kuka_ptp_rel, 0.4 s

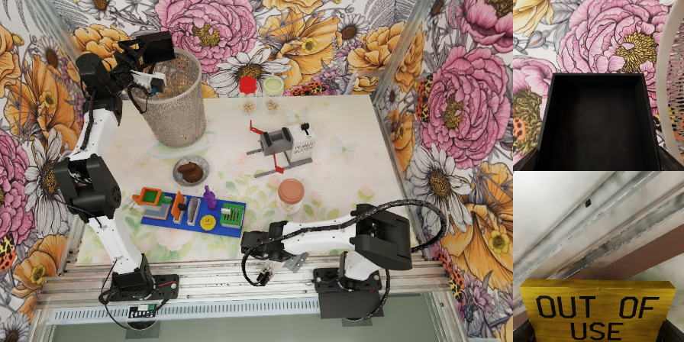R joints 76 89 44 -54 15 -62, 91 -125 22, 23 -20 -95, 66 75 0, 88. L joints 7 117 104 15 42 98, 594 271 373, 83 -56 4, 13 12 -98, 86. Camera -155 -19 937, 51 -2 -86, -4 -100 0

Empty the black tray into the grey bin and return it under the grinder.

R: PTP_REL {A1 -0.94, A2 -6.13, A3 4.44, A4 -8.03, A5 -2.11, A6 1.07}
R: GRIP(76.7)
L: PTP_REL {A1 -3.36, A2 -0.39, A3 7.39, A4 -22.95, A5 1.93, A6 -19.86}
L: GRIP(75.3)
